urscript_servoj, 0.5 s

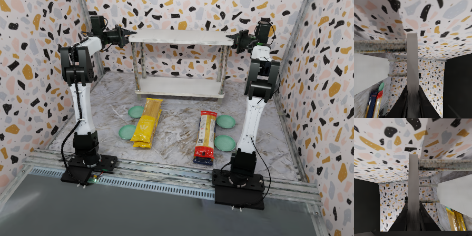R joints -7 125 117 -2 -59 87, 593 -230 348, 61 79 -8, -13 0 -99, 17. L joints 9 120 110 -2 65 -86, 563 240 351, 56 -83 -7, 13 0 99, 17. Camera -476 -133 770, 73 11 -68, 15 -99 0
servoj([-0.1221, 2.1853, 2.0451, -0.0383, -1.0292, 1.5235]) # right
rq_move(208) # right
servoj([0.1554, 2.0872, 1.9174, -0.0270, 1.1265, -1.4955]) # left
rq_move(209) # left

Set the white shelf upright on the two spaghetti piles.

servoj([-0.1354, 2.1172, 2.0342, -0.0291, -1.0583, 1.5372]) # right
rq_move(255) # right
servoj([0.1517, 2.0405, 1.9427, -0.0322, 1.1512, -1.5107]) # left
rq_move(255) # left
